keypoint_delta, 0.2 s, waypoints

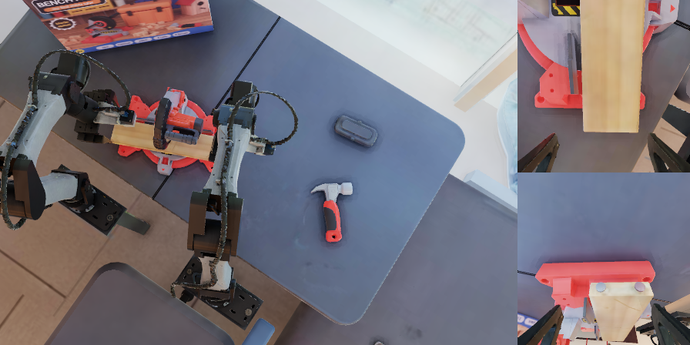R -90 1276 337, -27 96 7, -21 2 -98, 87. L -367 1270 383, 32 95 -4, -18 2 -98, 88. Camera 1355, 0 98 20, 100 0 0

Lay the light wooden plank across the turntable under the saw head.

R513451488500501501503500491 L484456497500498503500500494
